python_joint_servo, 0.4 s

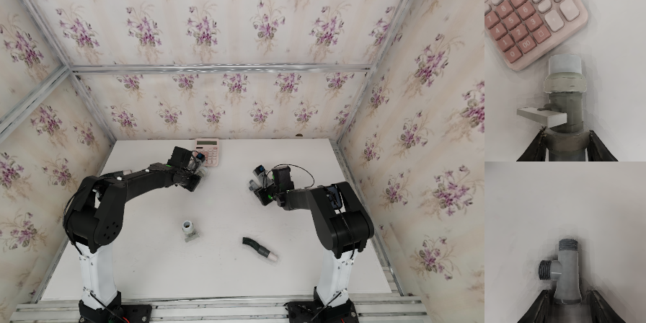R joints 14 113 54 11 -16 -16, 436 -150 14, 57 42 -71, 59 -81 -1, 42. L joints -20 121 81 -19 -1 15, 478 132 33, 50 -15 -85, -53 -83 -16, 40. Camera -57 -60 791, 64 -2 -77, -2 -100 1
right.servo_j([0.243, 1.975, 0.944, 0.198, -0.276, -0.274])
right.gripper.move(0.042)
left.servo_j([-0.353, 2.104, 1.418, -0.339, -0.022, 0.270])
left.gripper.move(0.040)

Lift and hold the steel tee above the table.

right.servo_j([0.243, 1.975, 0.944, 0.199, -0.279, -0.273])
right.gripper.move(0.000)
left.gripper.move(0.000)
